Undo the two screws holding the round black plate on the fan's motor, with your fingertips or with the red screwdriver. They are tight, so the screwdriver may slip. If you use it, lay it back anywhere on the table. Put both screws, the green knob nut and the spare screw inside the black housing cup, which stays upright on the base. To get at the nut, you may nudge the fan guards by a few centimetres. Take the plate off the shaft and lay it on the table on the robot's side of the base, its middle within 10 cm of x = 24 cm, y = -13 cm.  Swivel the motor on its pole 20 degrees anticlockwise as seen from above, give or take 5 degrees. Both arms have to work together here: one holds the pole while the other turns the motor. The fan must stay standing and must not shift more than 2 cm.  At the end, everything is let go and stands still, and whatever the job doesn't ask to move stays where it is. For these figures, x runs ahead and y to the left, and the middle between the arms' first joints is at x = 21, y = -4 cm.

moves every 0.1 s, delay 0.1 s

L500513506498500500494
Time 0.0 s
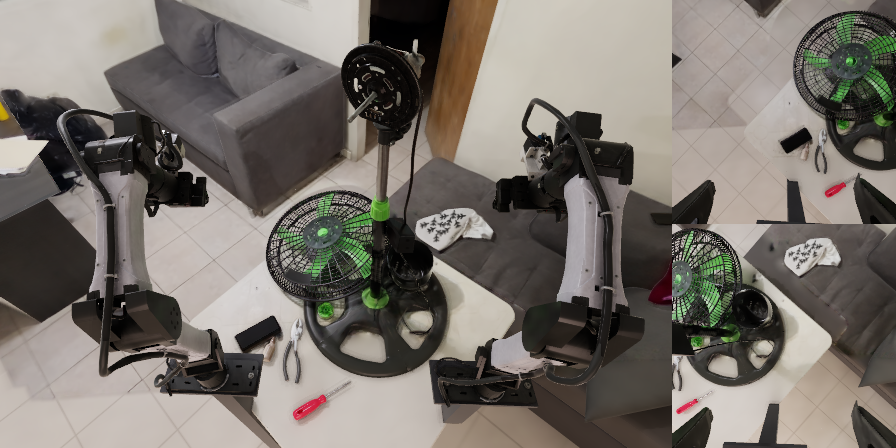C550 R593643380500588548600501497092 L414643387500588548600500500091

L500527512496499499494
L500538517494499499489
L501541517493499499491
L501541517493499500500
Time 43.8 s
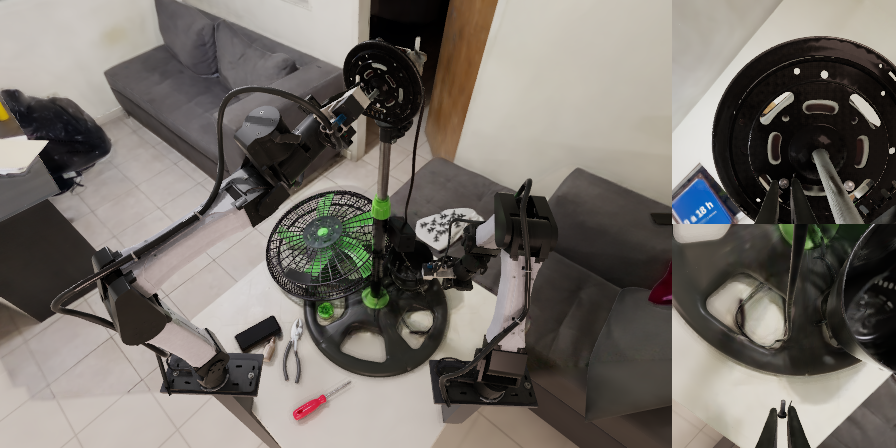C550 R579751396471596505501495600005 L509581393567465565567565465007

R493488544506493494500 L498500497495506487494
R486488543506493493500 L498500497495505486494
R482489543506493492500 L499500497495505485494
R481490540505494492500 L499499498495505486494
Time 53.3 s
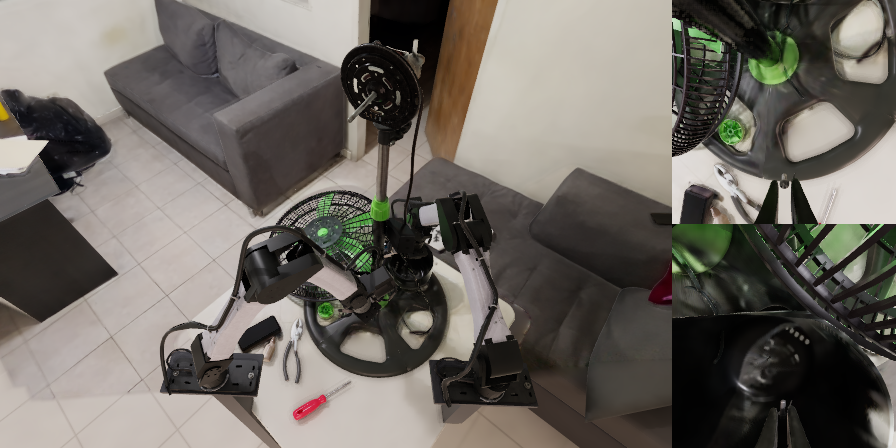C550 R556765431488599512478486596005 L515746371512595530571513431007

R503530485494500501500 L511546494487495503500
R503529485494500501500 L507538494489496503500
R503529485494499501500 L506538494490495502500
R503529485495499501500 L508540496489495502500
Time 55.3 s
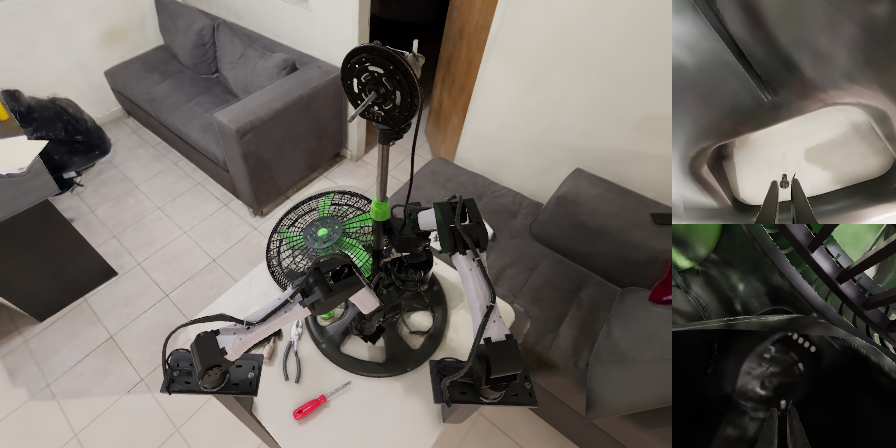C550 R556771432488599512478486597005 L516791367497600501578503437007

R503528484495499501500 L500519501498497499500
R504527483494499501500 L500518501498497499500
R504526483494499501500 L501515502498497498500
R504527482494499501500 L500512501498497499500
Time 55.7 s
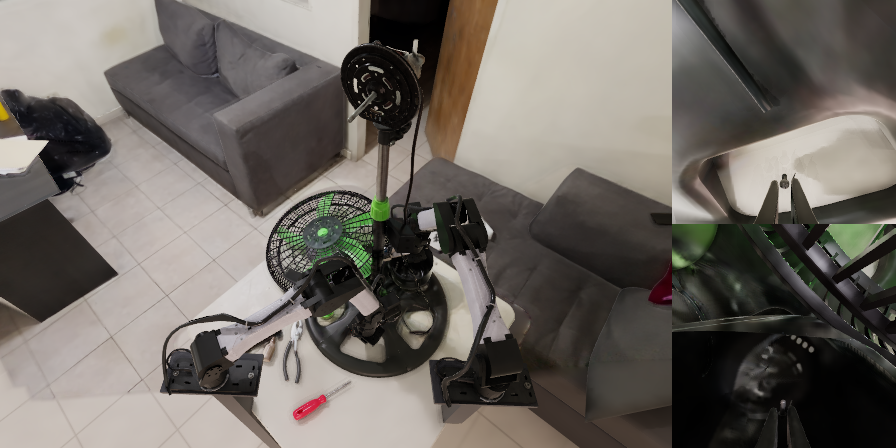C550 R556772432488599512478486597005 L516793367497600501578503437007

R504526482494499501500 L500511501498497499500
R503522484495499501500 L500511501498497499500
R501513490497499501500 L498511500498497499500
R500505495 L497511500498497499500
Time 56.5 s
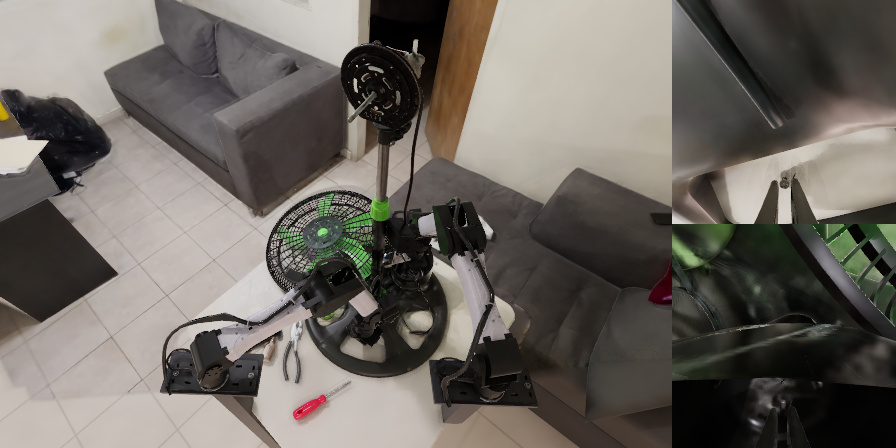C550 R557778428487599508477490597005 L516796367498600499579501439007

R501502496 L502499501
R501501497
hold
hold
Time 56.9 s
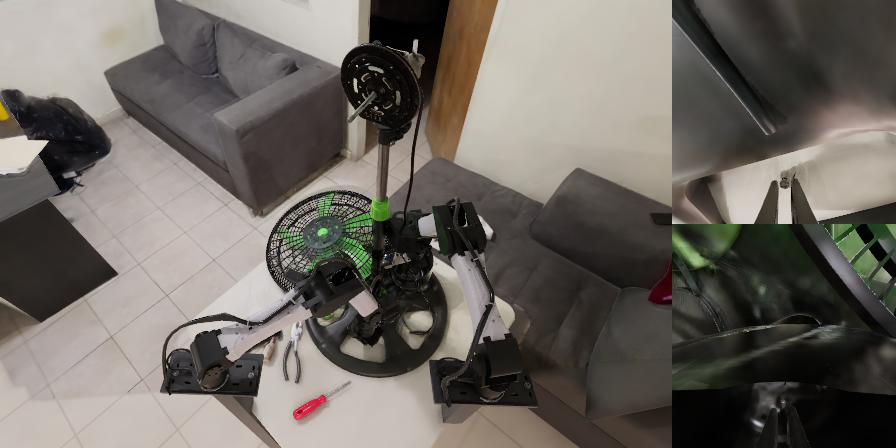C550 R557778427487599507477490597005 L516796367498600499579501439007

hold
hold
R500500501500501499514 L500499501500500500514
R500500501500501499513 L500499501500500500514
R500500501500500500507 L500499501500500500507
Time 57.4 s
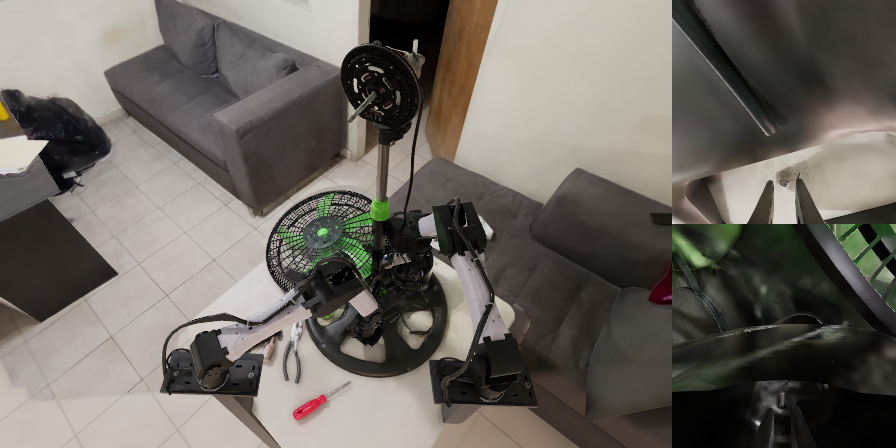C550 R557778427487599507477491597017 L516796367498600499580501439020

hold
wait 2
R499489500 L501486500
R498479499 L501473500
R497461499 L501451499502501498500
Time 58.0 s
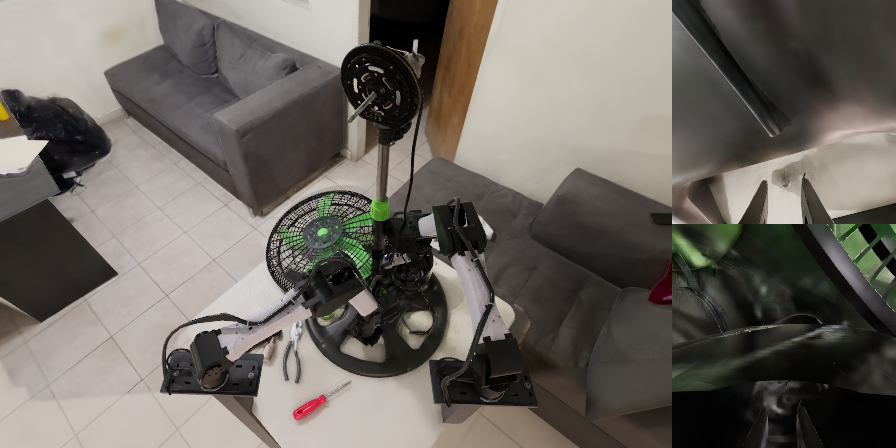C550 R557779424487599503477494597017 L514794366497600498580502439020

R495443502 L507432502505502494500
R499425509506502502500 L511420506510504489500
R502419510507504503500 L513419508513506485500
R513435499505506505500 L505431505512506487507
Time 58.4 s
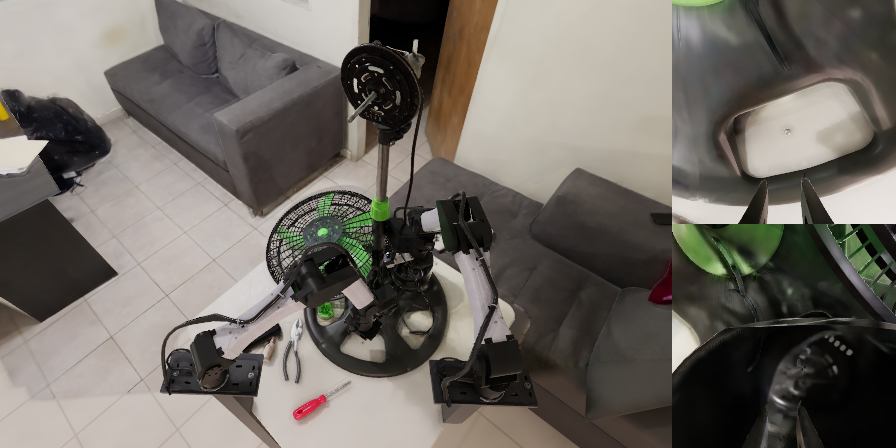C550 R558762422487599503478494597017 L516772367510599506578496438022

R522454489503507507500 L499443505511505490507
R530467482501508508500 L496452504510505492500
R522474488501505507500 L495464503508504495500
R517473490503503507500 L498462506509504494500
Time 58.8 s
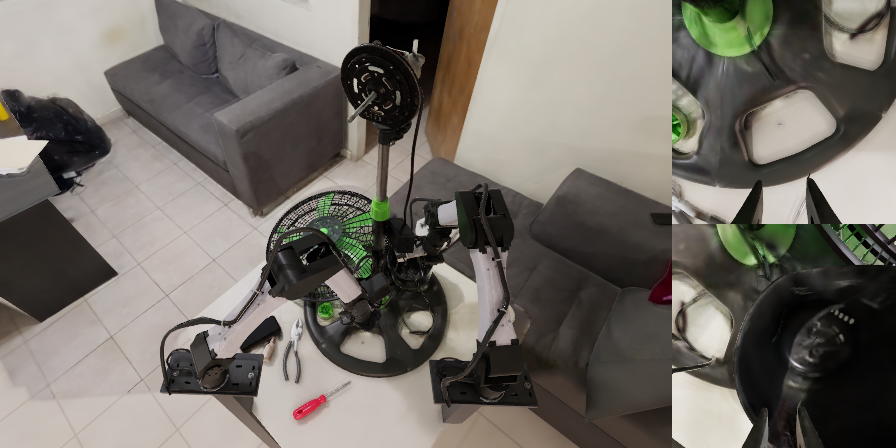C550 R568756415483598501488497599017 L516760368520597512576493435027

R517473487505503507500 L498459508510504492500
R521473481505503508500 L496453510510503491500
R517475488505502506500 L497460510509502493500
R515479485505502506500 L497460510509502493507
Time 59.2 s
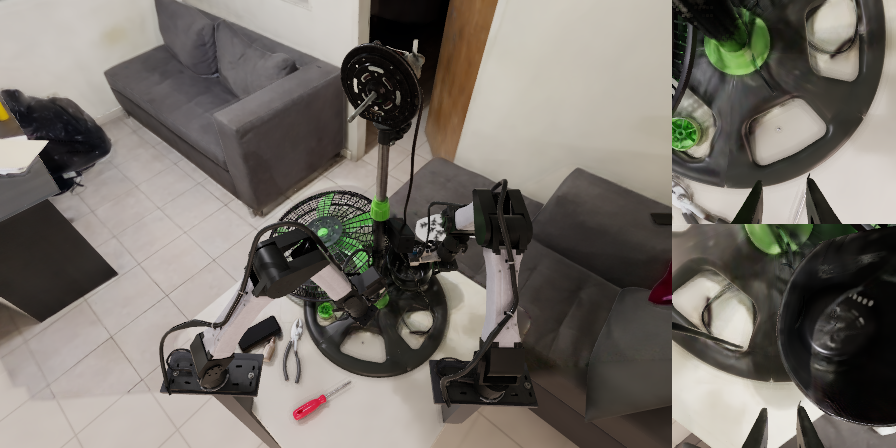C550 R575753407477597501494497600017 L516748370530594519573490433027

R512482479506502506500 L495459508509503492507
R511484470505503506500 L494454509510503491500
R509484480505502505500 L496461509509502493500
R501488480505503504500 L497462508509502492500
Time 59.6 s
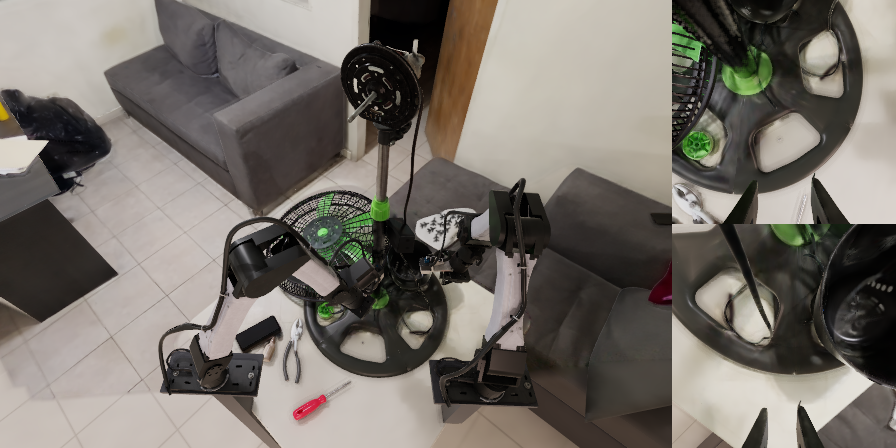C550 R580752396473596504499496600017 L516736373540588526571488430033

R493492478506503503500 L495462506509502492500
R488496468504505503500 L493456507510502491500
R491494477502505503500 L496463506509502492500
R484496480501506502505 L496463506509503492507
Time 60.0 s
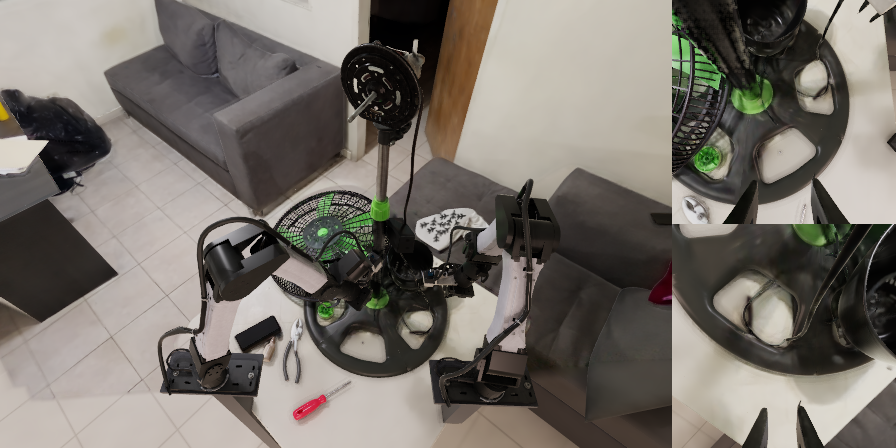C550 R578754385471596505502496600017 L516725375548582532569487429033

R478499484503506501505 L494464505509503492507
R471502478501507501500 L493459505510503490500
R477500482500507501500 L496465504508502492500
R476501486499508500500 L496466502508503492500
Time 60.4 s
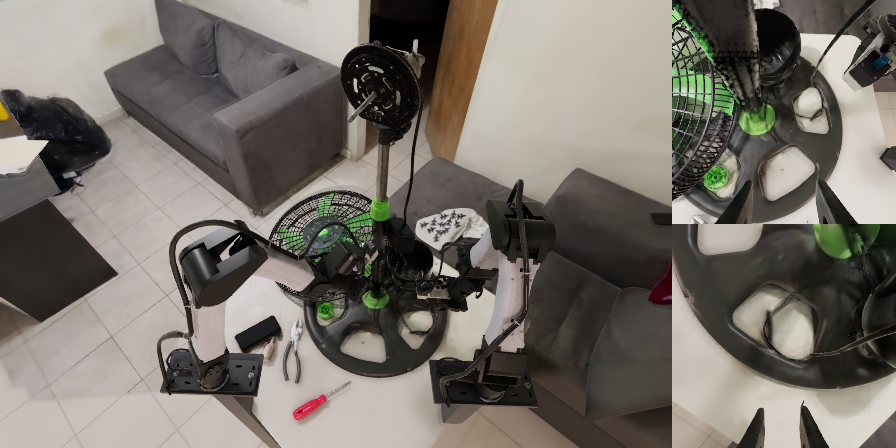C550 R571758377471596507507495600021 L515714378556572540567488427040

R472503488500509498500 L495466502508503492500
R466507484499509497500 L494460503510503491500
R475506483497509498500 L496466502508503492500
R476510484496511497500 L496467502509503492506
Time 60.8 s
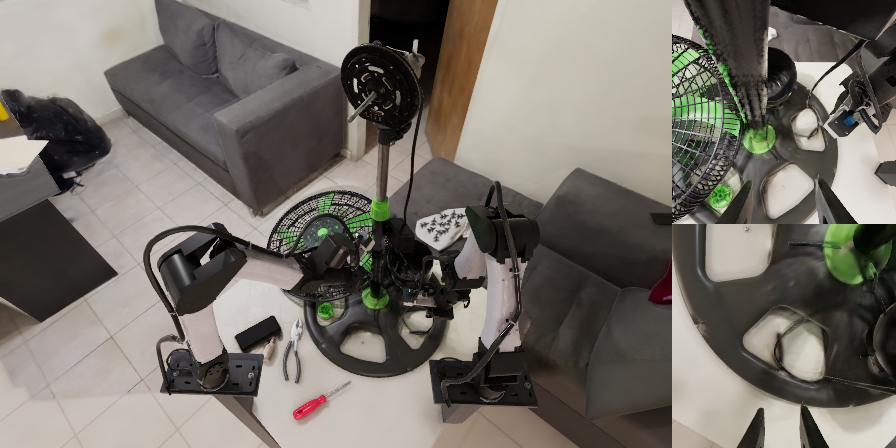C550 R561759374472596509510494599021 L515704381563564544565488425040

R473513485496511497500 L495467502509503492506
R466516482496511496500 L494462503510503491500
R476512484496511497500 L495468501509503493500
R477513488497512497500 L495468501509504493500
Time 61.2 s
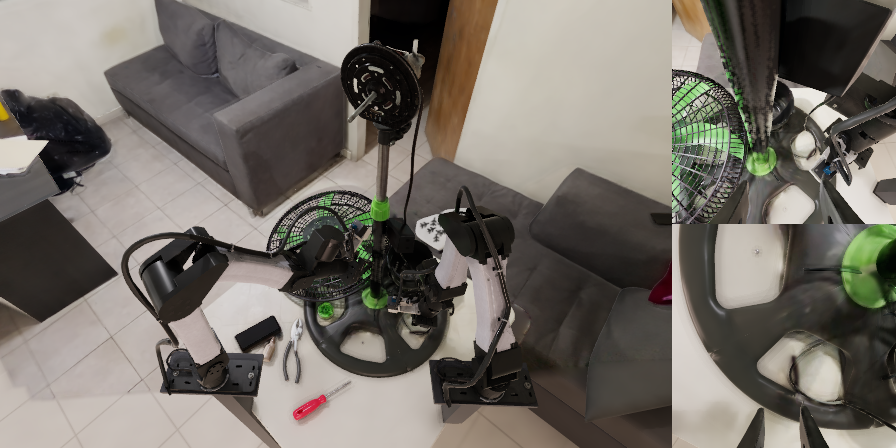C550 R550764369476597508516496599021 L515692383570552550563488423045

R474514492498512497500 L495468502509504493500
R466517492498511497500 L495461503511504492500
R472512499499510498500 L496468501509503493500
R470512505501511498500 L497467501509503493500
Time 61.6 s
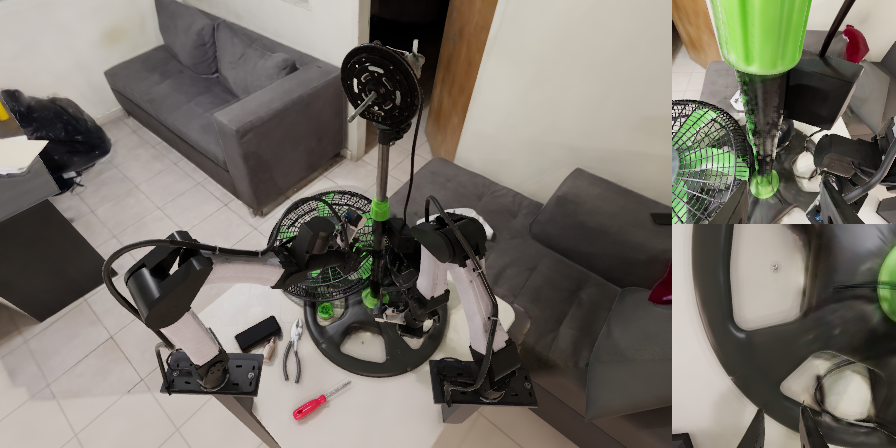C550 R541770364479598505522500598021 L514682386575541553561490421045

R468514507501511499500 L496466502510503493500
R461517505501510499500 L496459504512503492500
R470512505501509499500 L497464502510503493500
R470513507501509499500 L498463502510503493500
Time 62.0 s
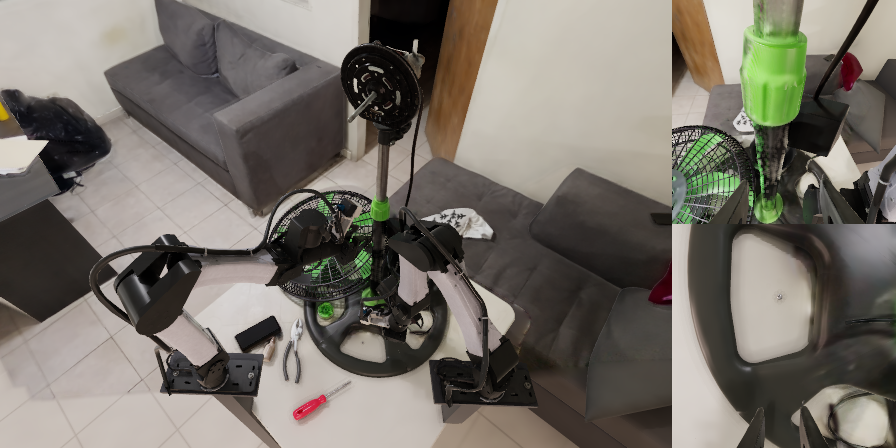C550 R532775364481598505526500596021 L513673388577531555560493420045

R469517507501510499500 L499458503511504492500
R466520506500509500500 L499451505513504490500
R472515504500508500500 L500453504512503491500
R481513506500507500500 L500457501511503492500
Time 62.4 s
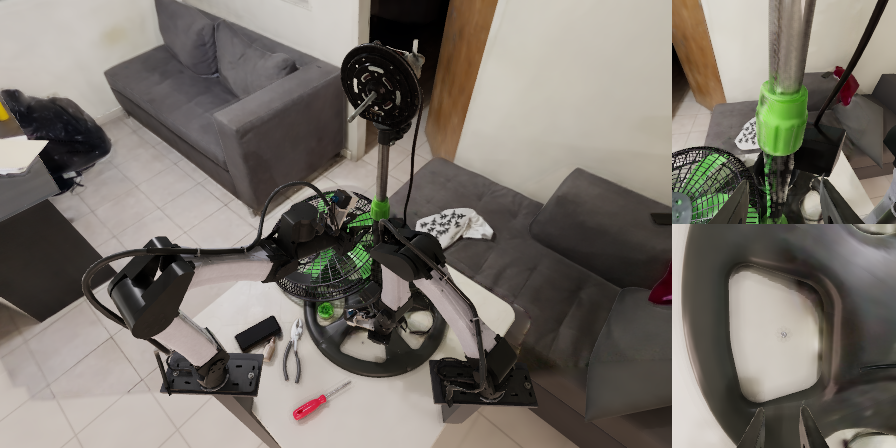C550 R522782365481598505533501594021 L513664391580520556558495419045

R487512506501506500500 L500461500510503492500
R491512505501505499500 L499462500509503492500
R492510504501503499500 L499465499508503493500
R491508505502502500500 L500468498508502494500
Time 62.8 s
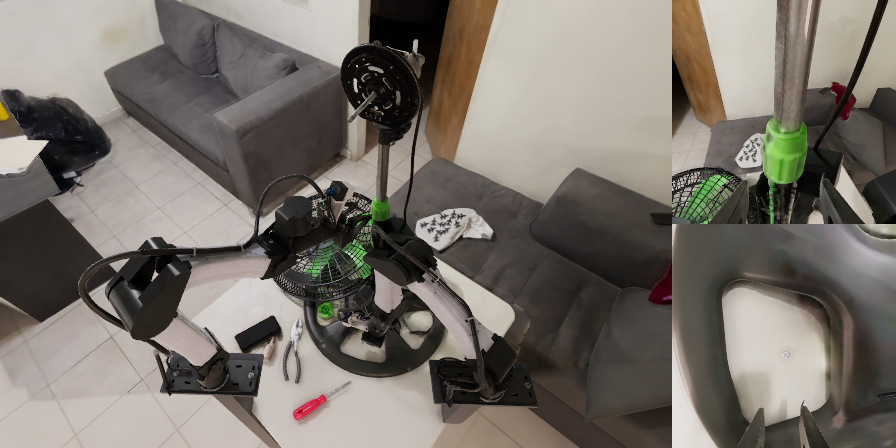C550 R520787365482598505537502593021 L513658392582512556557497418045

R492506505 L500470498507502495500
R493505504 L499472498507502495500
R492505505 L498472498507502495500
R490504506503502500500 L498472498507502495500
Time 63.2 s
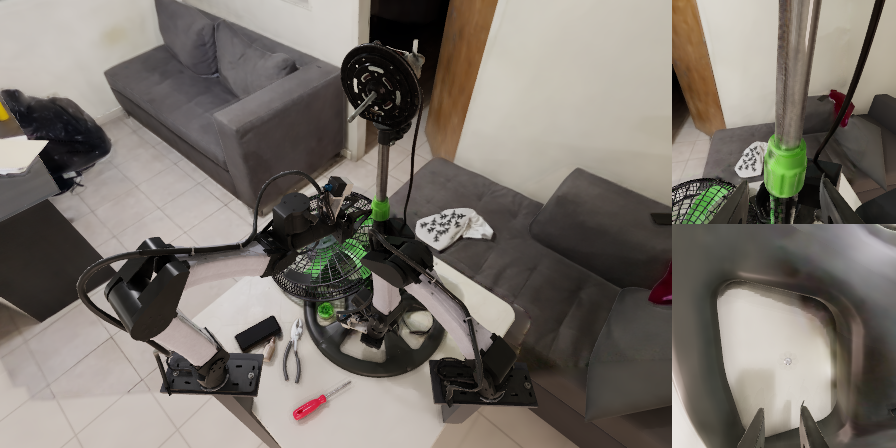C550 R520789365483598504537502593021 L513655393583509555556498417045

R491504506503502500500 L499473497506502495500
R492501506503501500500 L499475497506501496500
R494500506 L499478496505501496500
R494499506 L499480496505501497500
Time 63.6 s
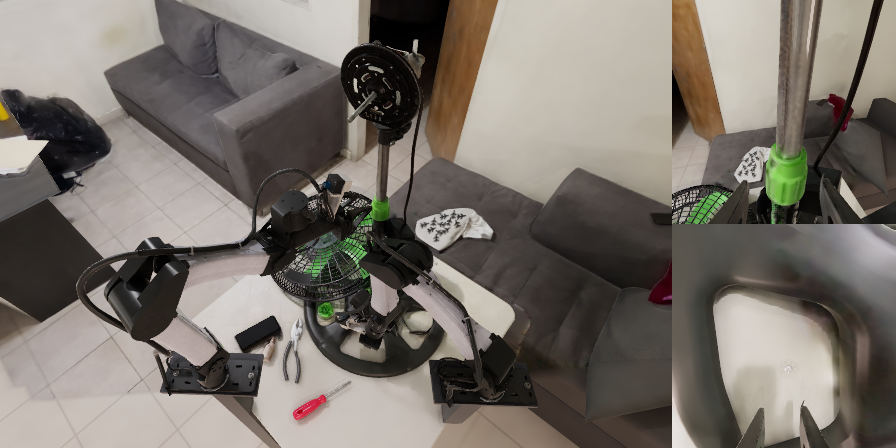C550 R519790365483598505538502593021 L513653393583507555555498417045

R494499506 L499480496505501497500
R494499505 L499481496505501497500
R494498505 L499481496505501497500
R495498504 L499483497504501498500
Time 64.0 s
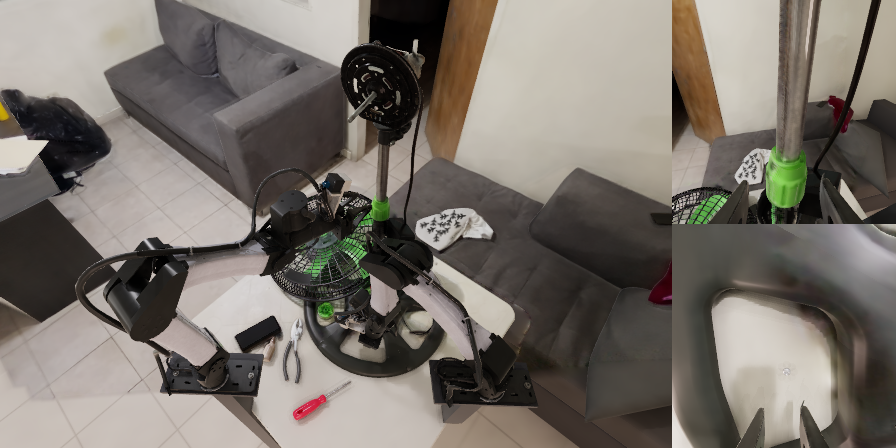C550 R518790366483598506538501593021 L513650393583504555555499417045

R497499503 L500490498
R498499503 L500497499
R499499502 L500502499
L500503500
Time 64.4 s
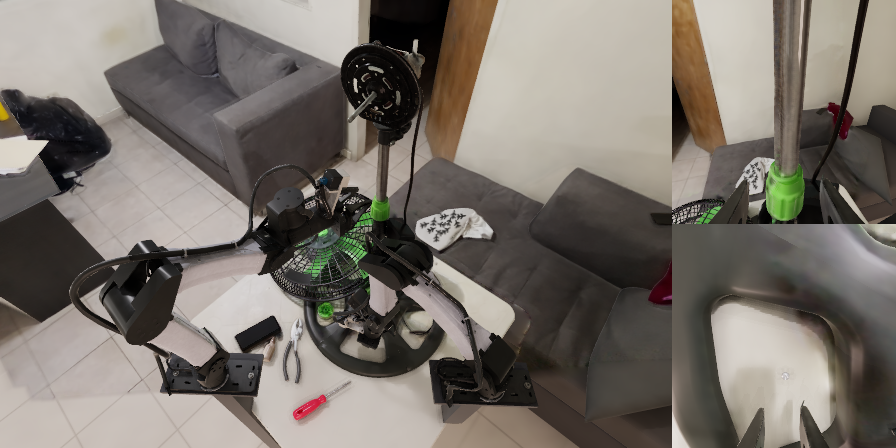C550 R518790366483598506538501592021 L513647392584502555555500416045

L500503500
L500503500
L500503500
L500502500
hold
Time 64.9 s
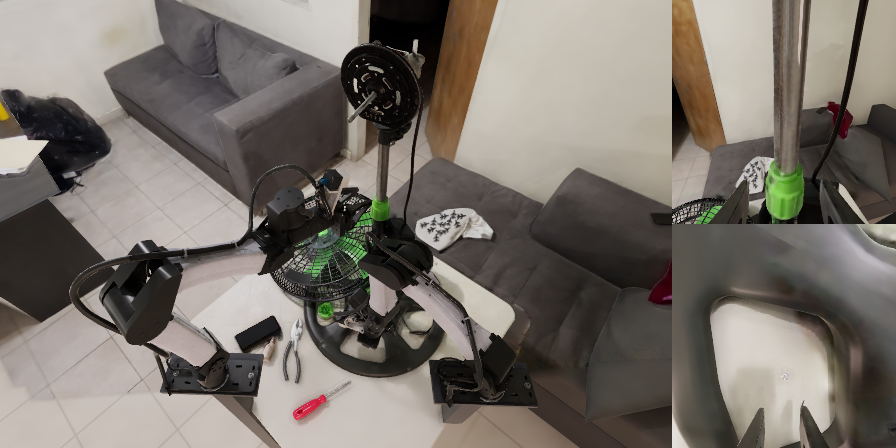C550 R518790366483598507538500592021 L513648392584502555555500416045

hold
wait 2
R497505502 L506501504
R495510503 L512501507
R495516502 L519502512499500500495
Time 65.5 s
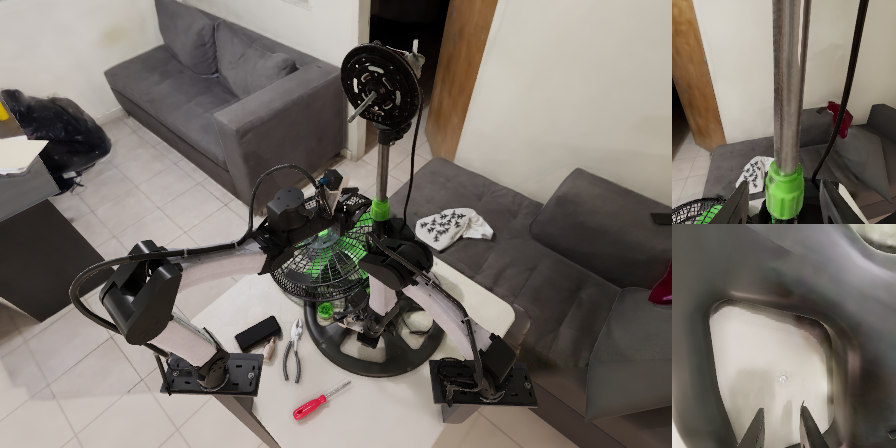C550 R516791368481598508538500592021 L514646394584501555555501416045

R499520498 L522507514499499501495
R501519496 L523509513
R501513496 L517508508
R502509496 L514506508
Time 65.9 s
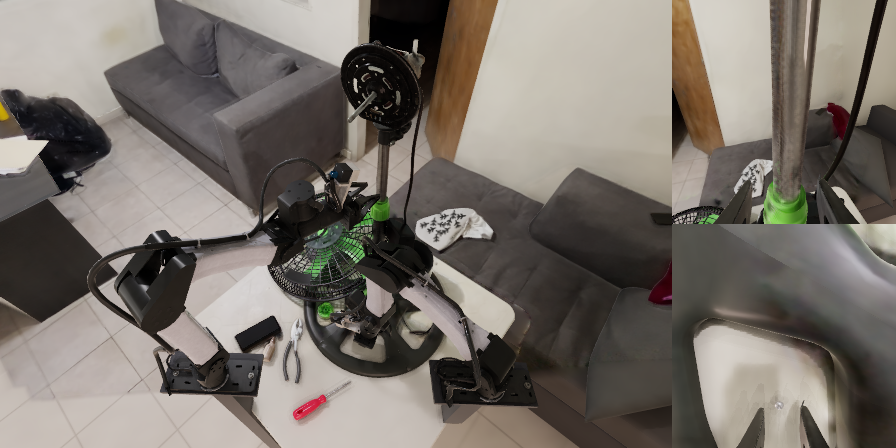C550 R515795369482598508538500593021 L519647397584502554554500416041

R503508495 L513506508
R504508495 L514506508
R505508494 L514507508
R504508495 L513506507
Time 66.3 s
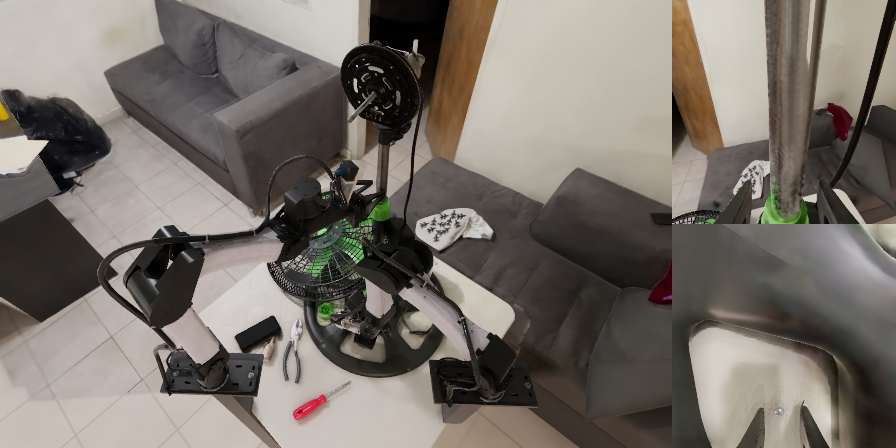C550 R515797368482598508538500593021 L522647398584502554554501416041

R503508495 L513506507
R504508495 L512507507
R504506495 L510508506
R503505495 L508509505
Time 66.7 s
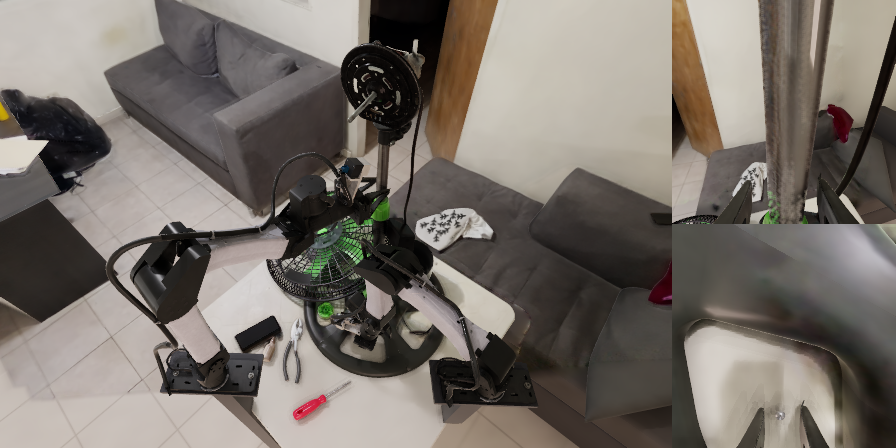C550 R515798368482598508538500592021 L524646400584502554554501416041

R503504496 L507508503
R503504496 L506508503
R503504496 L506508503
R503504496 L506508503
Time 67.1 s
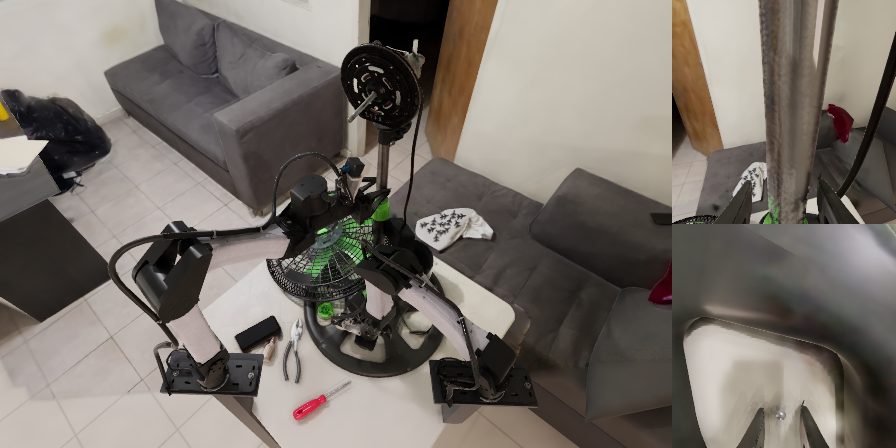C550 R516798368482598507538500592021 L525647400584502554554501416041

R502503496 L504507502
R502503497 L502503501
R502503497
R502503497
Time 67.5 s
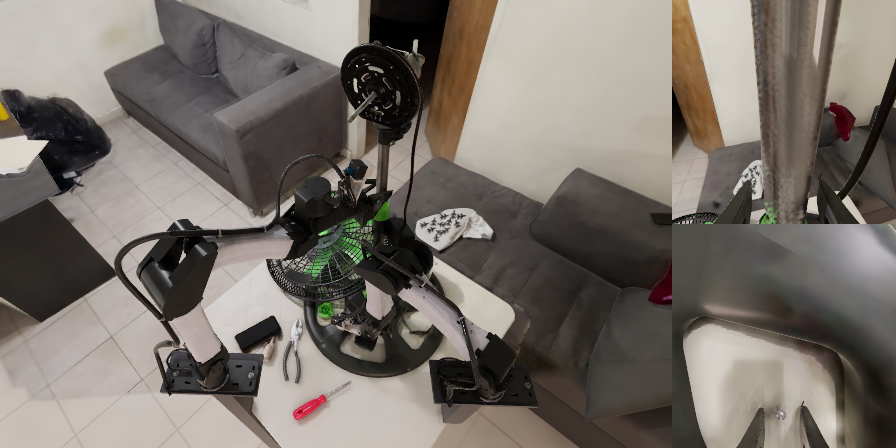C550 R516798368482598507538500592021 L525648400584503555555501416041

R502503497
R502503497
R502503497
R502503497
R502503497
R502503497
R502502498 L500500500499501499495
R501501498 L500500500499501499495
R501501498500500500495 L500501500499501500495
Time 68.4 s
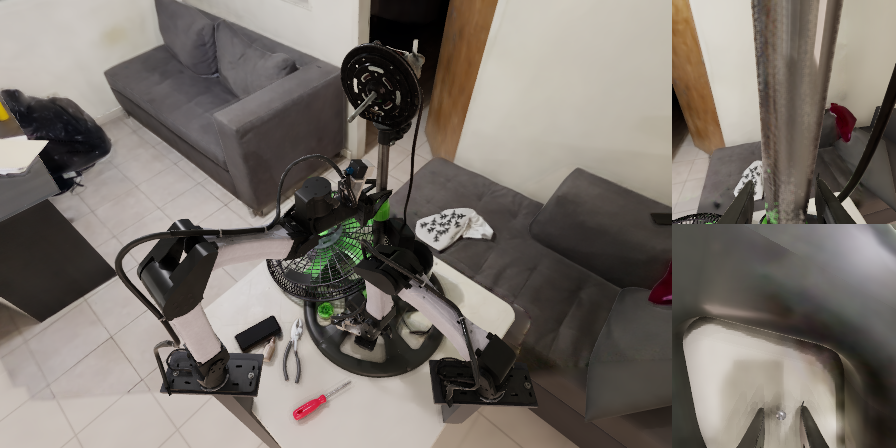C550 R515798368482598507538500592021 L525648400583502555555501417036

R501501498500500500495 L500501500499500500495
R502502498499500500495 L500500500500500500495
R503502499499500500495 L500500500500500500495
R503502499500500500495 L500501500500500500495
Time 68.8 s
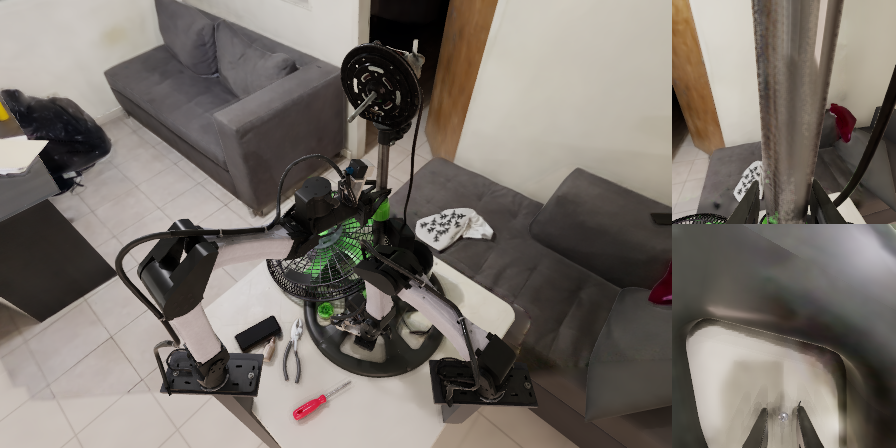C550 R515798367481598507538501592015 L525648400583502555555501417029

R503501499500500499495 L500501500500500500495
R504502499500500499495 L499501501500500500495
R504502500500500499495 L499501501500500500495
R505502500500501498495 L499501501500500500495
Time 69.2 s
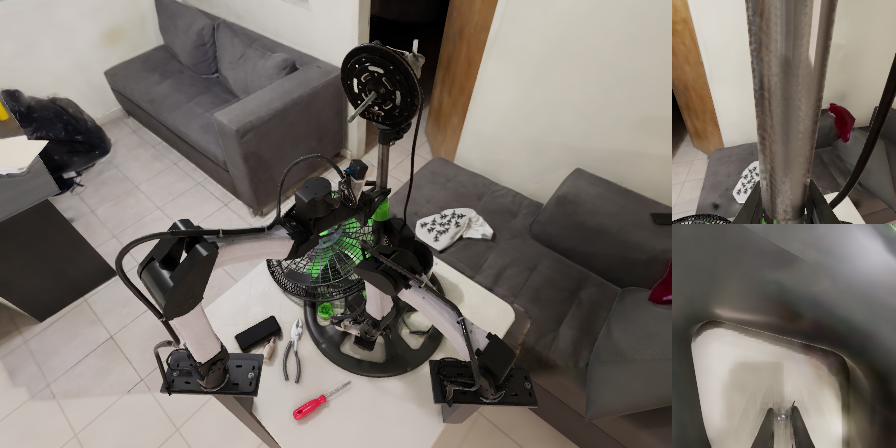C550 R515798367480598506538502593007 L526648400584502555555501416026

R505502501501501498495 L500501501500500500495
R505502501501501498495 L500501500499500500508
R505502501501501498495
R505501501501500498508
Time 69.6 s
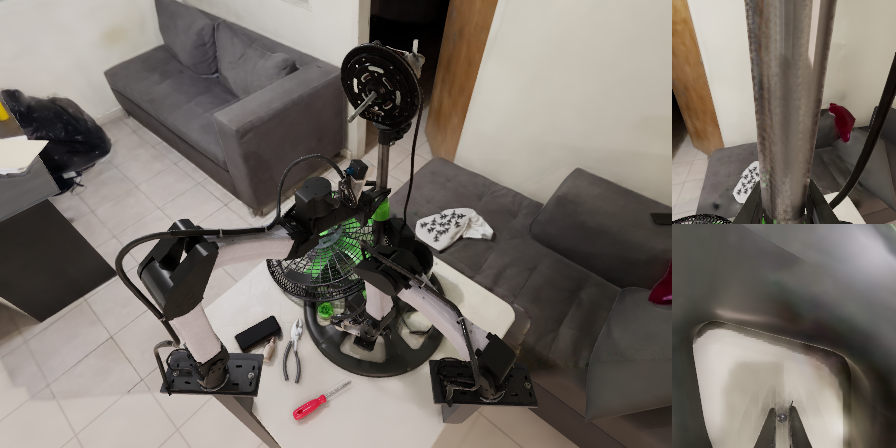C550 R514798367480598506538502592007 L526648400584502555555501416026

R505501501
R505501501
R505501501
R505501501
R505501501
R505501501
R505501501
R505501501
R505501501
R505501501
R505501501
R505501501
R505501501
R506487500
R508473500
R519453498501498498500
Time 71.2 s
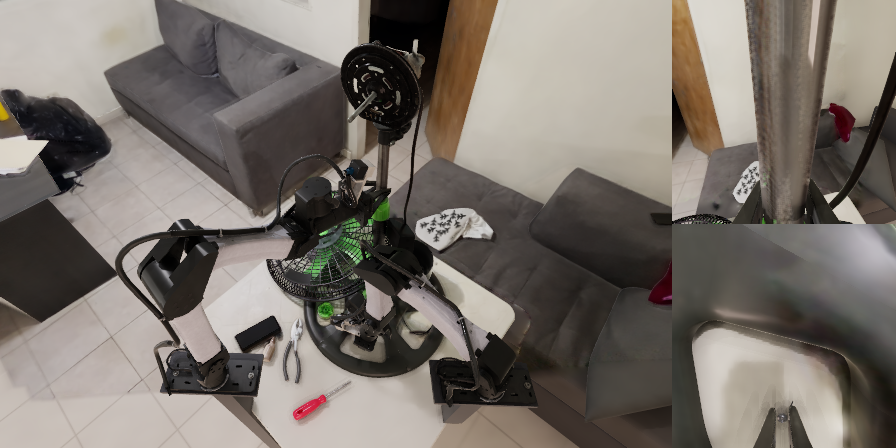C550 R520796364486599505538500592007 L526648400584502555555501416026

R521435501502496501500
R523430511504493506500
R532435513504491507500
R536450508503490506500
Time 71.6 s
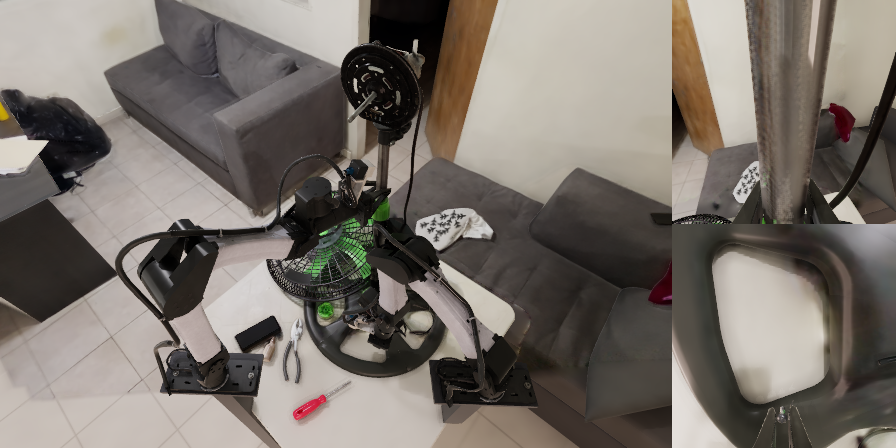C550 R531780364487599507538499593007 L526648400584502555555501416026

R531460505502488506500
R524464506502487507500
R511470506502488508500
R513471507502489508500
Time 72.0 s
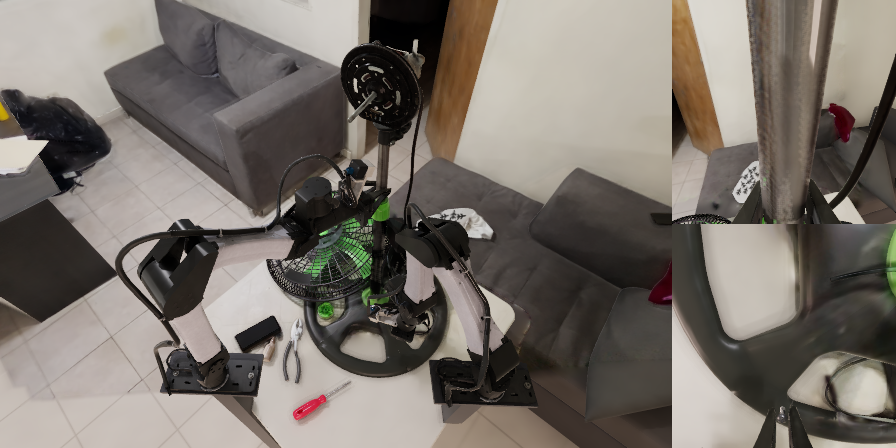C550 R545772366487599507532498595007 L526648400584502555555500416026

R518471507501489508500
R524469508501489509500
R515473509503489509500
R514474512504488510500
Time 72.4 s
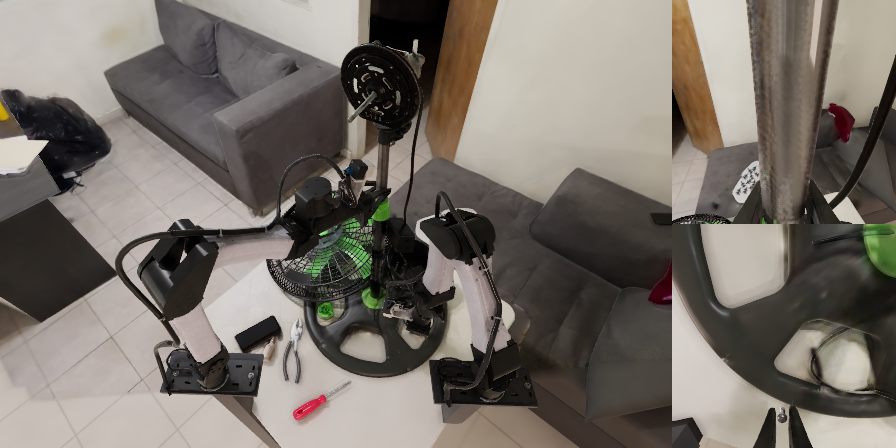C550 R556766368485599505528499596007 L526648400584502555555500416026

R517474512503488510500
R524472516503488510500
R514475516505489510500
R512475525507487510500
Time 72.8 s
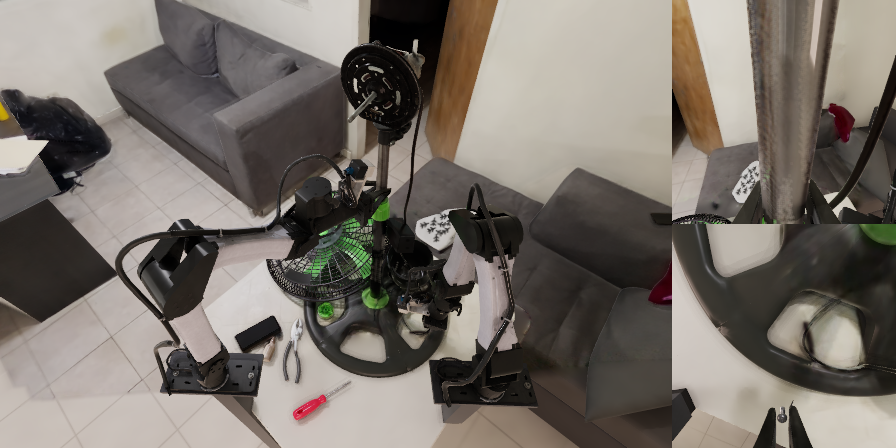C550 R565763368483598501525503597007 L526648400584502555555500416026

R514473532508487510500
R520470538509488510500
R513473536511490510500
R510473538510489509500
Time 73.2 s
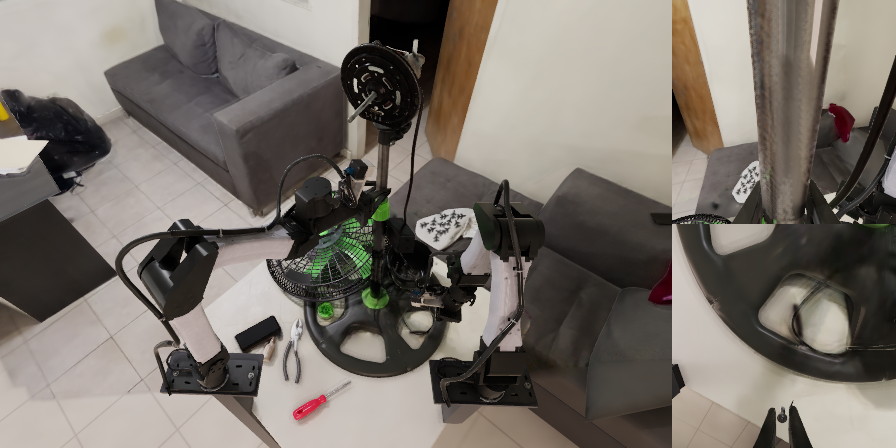C550 R574759374478598499518505598007 L526648400584502555555500416026

R511472539508489508500
R515471547509489508500
R511475541510491507500
R503478541508491506500
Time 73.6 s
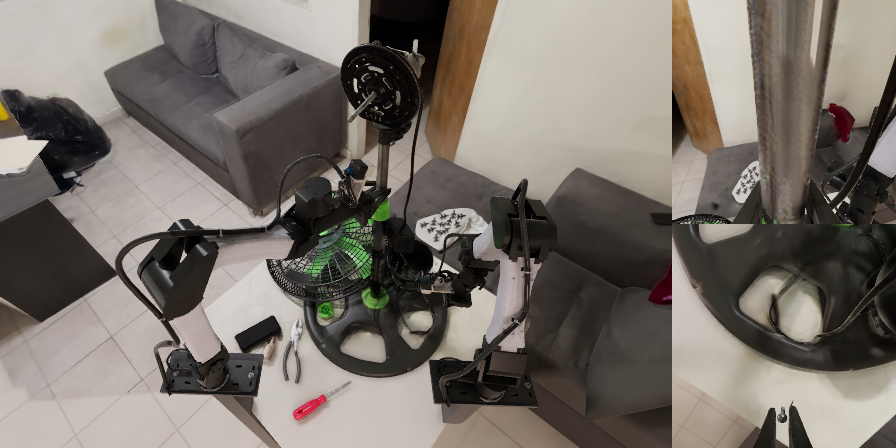C550 R581754385476597500511502599007 L526648400584502555555500416026

R497480540504490505500
R495481548504490505500
R494485538505492504500
R485488534504492503500
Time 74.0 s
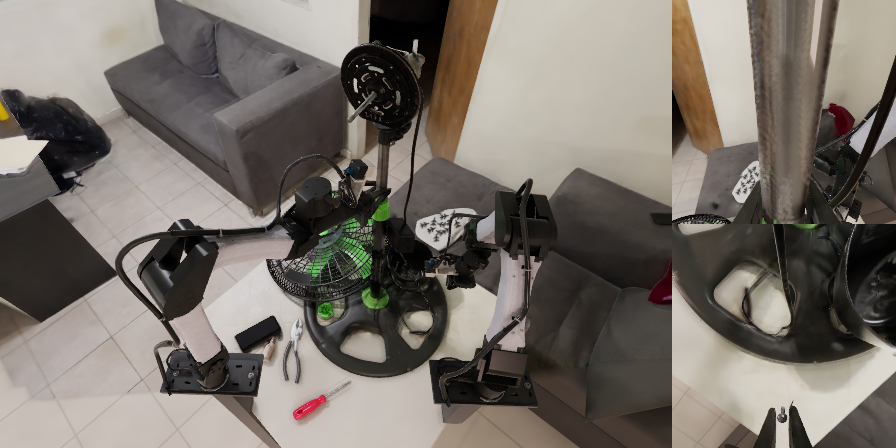C550 R582751397476597500504501600007 L526648400584502555555500416026

R476491533502492501500
R471492540502492500500
R477491532502494500500
R476492528502496500500
